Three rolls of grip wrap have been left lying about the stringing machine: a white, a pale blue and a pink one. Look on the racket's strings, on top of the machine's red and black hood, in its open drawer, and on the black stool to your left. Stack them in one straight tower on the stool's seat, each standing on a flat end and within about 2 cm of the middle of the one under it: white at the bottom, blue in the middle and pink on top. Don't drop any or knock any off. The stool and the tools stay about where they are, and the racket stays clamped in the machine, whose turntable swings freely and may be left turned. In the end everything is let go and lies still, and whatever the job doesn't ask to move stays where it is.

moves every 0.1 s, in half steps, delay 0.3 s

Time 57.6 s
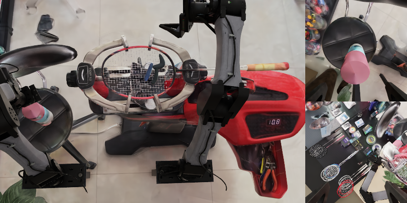C573 R522679369409535521518581444091 L403775321487597520588502548092

L516500471490500495500
L511498477492500496500
L506498487
L504498492
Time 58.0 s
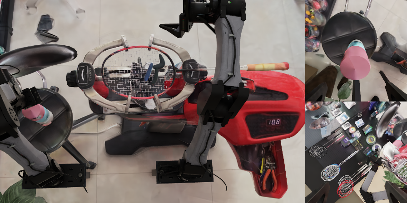C573 R522679369409535521518581444091 L404775318489598516588502547092

hold
hold
hold
hold
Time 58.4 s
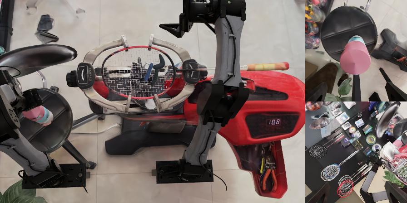C573 R522679369409535521518581444091 L406775316490599514588502547092

hold
hold
hold
hold
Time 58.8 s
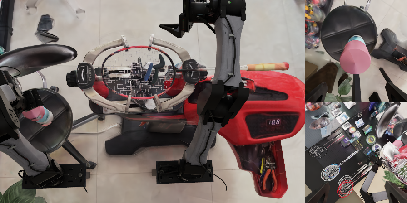C573 R522679369409535521518581444091 L406775316490599514588502547092

hold
hold
hold
hold
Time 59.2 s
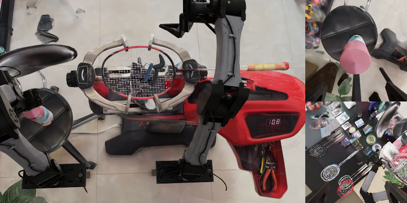C573 R522679369409535521518581444091 L406775316490599514588502547092

hold
hold
hold
hold
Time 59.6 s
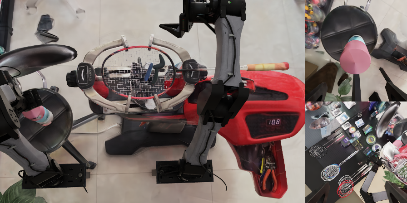C573 R522679369409535521518581444091 L406775316490599514588502547092

done
